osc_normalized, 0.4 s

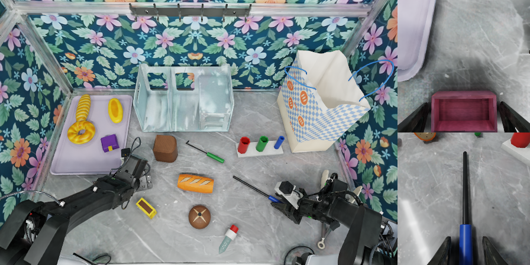R 235 -289 17, 42 64 -64, 84 -54 0, 40. L 312 220 16, 49 10 -87, 20 -98 0, 84. Camera -5 -2 853, 53 -1 -85, 0 -100 1

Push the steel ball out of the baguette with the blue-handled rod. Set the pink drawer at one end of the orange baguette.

[0.000, 0.000, 0.000, 0.000, 0.000, 0.000, 0.94, -0.003, -0.004, -0.004, -0.002, 0.002, -0.005, -0.14]
